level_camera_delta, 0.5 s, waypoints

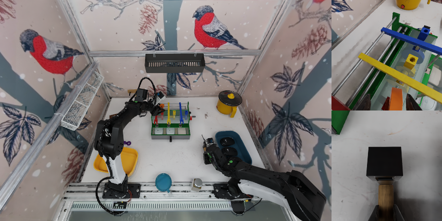R 257 831 360, -11 72 68, 99 0 16, 17. L -35 667 600, 71 58 40, 48 1 -88, 44. Camera 848, -1 75 66, 100 1 0

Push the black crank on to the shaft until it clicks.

R500456500501499500486 L503503497500501498499
